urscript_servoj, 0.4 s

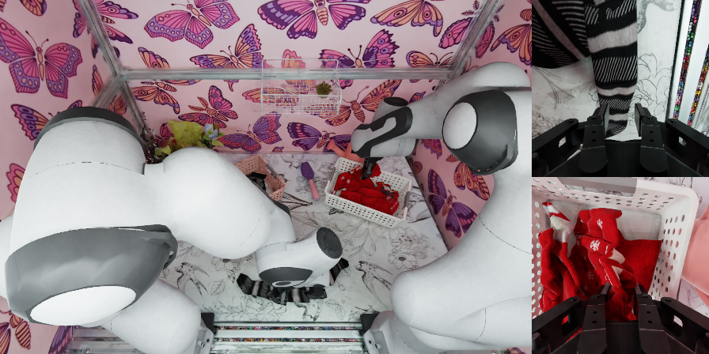R joints -8 18 7 -129 -4 147 -115, 540 -313 102, 0 0 -100, 95 -31 0, 21. L joints -25 -3 -45 -162 9 141 -28, 121 43 74, 2 34 -94, -100 9 1, 30. Camera -136 61 890, 64 1 -77, 1 -100 0
servoj([-0.1463, 0.3063, 0.1266, -2.2602, -0.0700, 2.5640, -2.0083]) # right
rq_move(191) # right
servoj([-0.4338, -0.0501, -0.7932, -2.8195, 0.1628, 2.4601, -0.4809]) # left
rq_move(164) # left

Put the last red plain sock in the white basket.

servoj([-0.1416, 0.3306, 0.1193, -2.2563, -0.0847, 2.5841, -1.9977]) # right
rq_move(255) # right
servoj([-0.4156, 0.0131, -0.7933, -2.8112, 0.2586, 2.4890, -0.5506]) # left
rq_move(166) # left
